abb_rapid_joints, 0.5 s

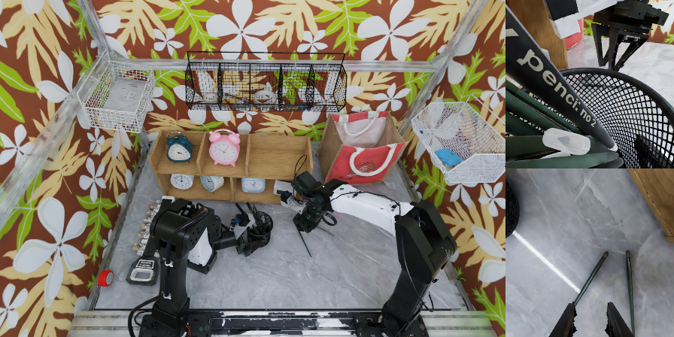R joints 35 104 73 -48 -1 -12, 301 -85 54, 13 13 -98, 74 -67 1, 30. L joints -20 117 20 81 48 12, 282 66 47, 34 -92 -19, -94 -35 1, 83. Camera -124 97 872, 64 -1 -77, 0 -100 1
T_ROB_R: MoveAbsJ [35.1,104.5,73.4,-47.9,-1.5,-12.2], vmax, fine, tool0;
T_ROB_R: g_MoveTo 30.3;
T_ROB_L: MoveAbsJ [-20.5,117.4,19.9,81.0,47.8,12.1], vmax, fine, tool0;
T_ROB_L: g_MoveTo 83.2;

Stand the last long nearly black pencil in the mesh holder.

T_ROB_R: MoveAbsJ [35.1,104.7,73.0,-48.3,-1.9,-12.2], vmax, fine, tool0;
T_ROB_L: g_MoveTo 77.5;
